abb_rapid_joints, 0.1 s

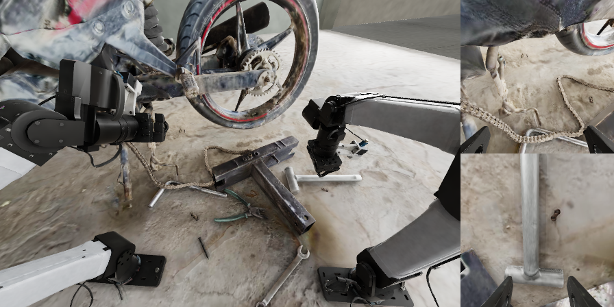R joints 16 94 74 -66 11 103, 301 -259 113, 12 -17 -98, -99 -6 -11, 56. L joints -23 52 64 -48 -19 -13, 275 257 293, 83 1 -56, 0 -100 -2, 94. Camera -86 1 554, 71 7 -70, 6 -100 -3
T_ROB_R: MoveAbsJ [15.8,93.7,73.9,-66.4,11.3,102.6], vmax, fine, tool0;
T_ROB_R: g_MoveTo 55.6;
T_ROB_L: MoveAbsJ [-22.8,52.3,63.7,-48.3,-19.2,-12.7], vmax, fine, tool0;
T_ROB_L: g_MoveTo 94.5;

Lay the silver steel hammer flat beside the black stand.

T_ROB_R: MoveAbsJ [16.5,91.7,75.1,-70.4,13.8,103.6], vmax, fine, tool0;
T_ROB_R: g_MoveTo 55.8;
T_ROB_L: g_MoveTo 94.6;
